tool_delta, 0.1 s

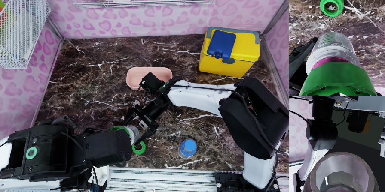R -93 550 145, -72 18 -67, 69 14 -71, 66. L -120 477 114, 19 89 41, -97 11 22, 68. Camera 699, -7 88 46, 100 8 0

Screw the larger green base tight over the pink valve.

R499500500500500499459 L501499498501501500459
